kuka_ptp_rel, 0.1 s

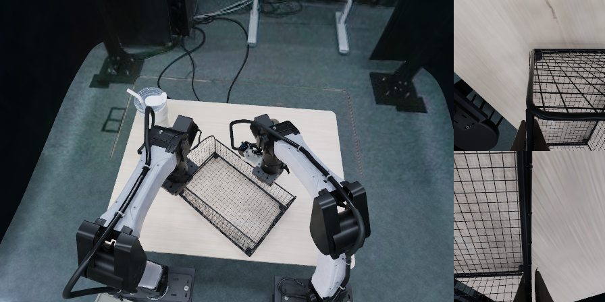R joints 26 113 93 -73 2 -29, 326 -76 96, -3 -3 -100, 82 -58 -1, 6. L joints -12 88 78 -81 -1 -67, 254 181 161, 0 3 -100, 82 -57 -2, 4. Camera -34 32 910, 48 3 -87, 8 -100 1

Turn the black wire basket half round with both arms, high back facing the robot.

R: PTP_REL {A1 -0.20, A2 1.32, A3 1.86, A4 -0.61, A5 0.15, A6 -4.16}
R: GRIP(0.0)
L: PTP_REL {A1 -2.56, A2 -1.43, A3 -1.20, A4 -0.54, A5 -0.06, A6 -6.52}
L: GRIP(0.0)
